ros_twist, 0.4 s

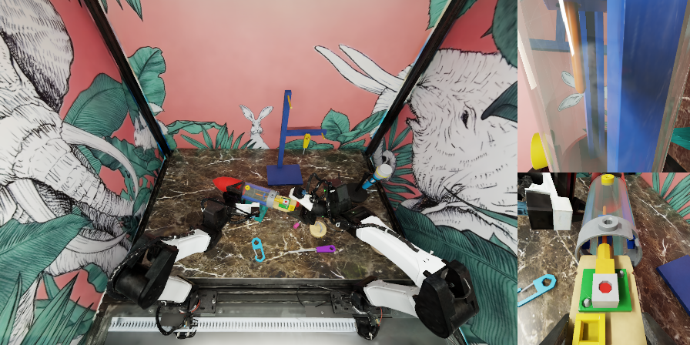R 286 -72 190, 38 76 -53, 92 -37 12, 56. L 368 120 172, 87 -46 -17, -20 -2 -98, 70. Camera -106 52 886, 62 0 -78, 0 -100 0

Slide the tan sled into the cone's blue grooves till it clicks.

right_twist: {linear: {x: 0.001, y: 0.011, z: -0.006}, angular: {x: 0.00, y: 0.02, z: 0.00}}
right_gripper: {position: 0.014}
left_twist: {linear: {x: 0.000, y: 0.000, z: 0.000}, angular: {x: 0.00, y: 0.00, z: 0.00}}
left_gripper: {position: 0.030}
